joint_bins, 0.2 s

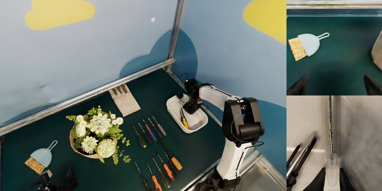R joints -20 118 82 -52 9 -29, 357 -464 22, -2 -17 -99, 16 -97 17, 26. L joints 0 88 22 42 3 -1, 381 295 74, 90 -6 -43, -5 -100 3, 92. Camera 155 2 762, 50 -29 -82, -50 -87 1

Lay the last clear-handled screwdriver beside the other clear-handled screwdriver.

128 129 130 125 129 128 54 128 128 128 128 128 128 255
